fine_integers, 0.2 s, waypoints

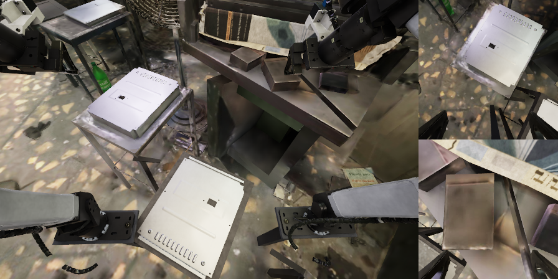R 312 -254 282, 52 5 -85, 10 -100 0, 93. L 278 351 307, 49 -1 -87, -1 -100 1, 93. Camera -90 6 563, 56 -3 -83, -2 -100 1
31213,-25395,28226,-29975,-1470,-8504,9320,27837,35070,30657,30295,-58,8005,9320

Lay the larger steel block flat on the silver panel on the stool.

32785,-23191,27717,-29884,-1118,-8908,9320,27835,35070,30657,30295,-58,8004,9320
